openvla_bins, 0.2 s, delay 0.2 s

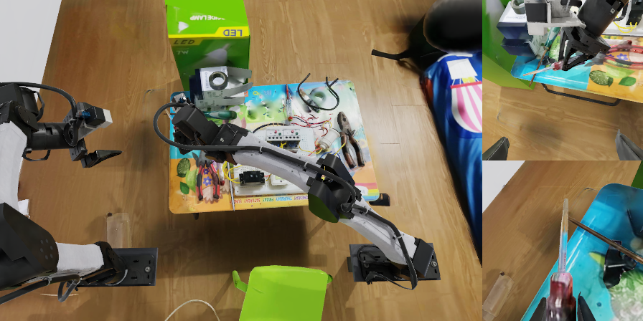R -171 -80 883, -55 -20 81, 78 -45 42, 24. L -313 -63 741, 66 -8 74, 32 93 -18, 91. Camera 854, 1 -34 -94

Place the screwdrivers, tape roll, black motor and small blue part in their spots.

128 128 129 128 128 129 29 128 128 128 128 128 128 255
